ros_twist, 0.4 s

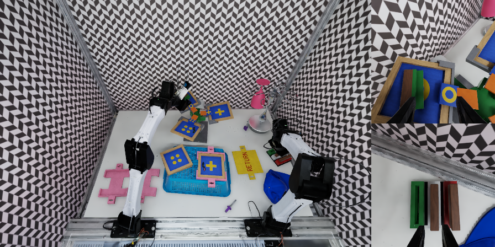R 354 -457 90, 18 -48 -86, -93 -36 1, 23. L 595 60 247, 63 -56 -53, -73 -67 -16, 54. Camera -107 58 905, 63 1 -78, -1 -100 -1

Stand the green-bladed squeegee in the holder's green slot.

right_twist: {linear: {x: 0.000, y: 0.000, z: 0.000}, angular: {x: 0.00, y: 0.00, z: 0.00}}
right_gripper: {position: 0.023}
left_twist: {linear: {x: 0.025, y: 0.018, z: -0.004}, angular: {x: 0.01, y: -0.04, z: 0.05}}
left_gripper: {position: 0.054}
